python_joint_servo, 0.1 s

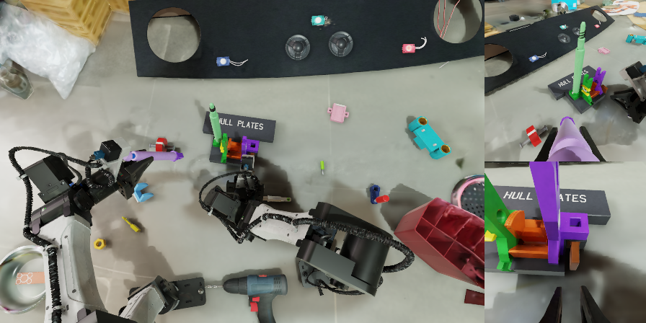R joints 55 104 43 -3 52 56, 300 -31 44, 80 -23 -56, -25 -97 3, 18. L joints 25 78 54 -35 66 56, 325 210 225, 57 -74 -34, -79 -61 0, 22. Camera 87 17 829, 30 -5 -95, -15 -99 0
right.servo_j([0.961, 1.815, 0.758, -0.059, 0.904, 0.980])
right.gripper.move(0.018)
left.servo_j([0.433, 1.362, 0.942, -0.604, 1.158, 0.984])
left.gripper.move(0.022)

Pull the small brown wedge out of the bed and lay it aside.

right.servo_j([0.968, 1.815, 0.735, -0.001, 1.008, 1.006])
left.gripper.move(0.000)
